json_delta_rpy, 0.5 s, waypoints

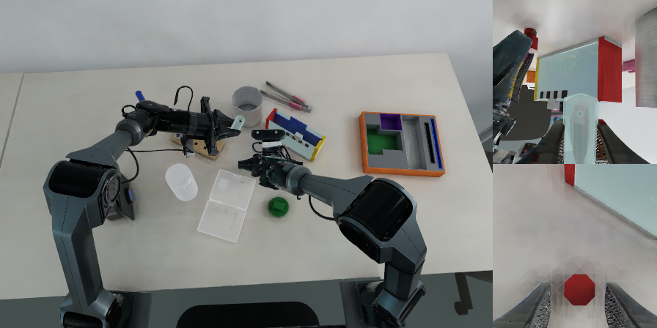R 364 -80 30, 49 -5 -87, -7 -100 2, 41. L 425 13 116, 9 -87 -48, 99 11 -1, 22. Camera 10 -5 860, 39 -1 -92, -5 -100 -1

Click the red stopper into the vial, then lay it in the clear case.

{"right": {"position": {"x": 7.1, "y": -0.6, "z": -1.3}, "rotation": {"roll": 0.5, "pitch": -0.6, "yaw": -0.8}, "grip": 0.37}, "left": {"position": {"x": 0.2, "y": 0.0, "z": 0.1}, "rotation": {"roll": 0.0, "pitch": 0.1, "yaw": 0.1}, "grip": 0.00}}
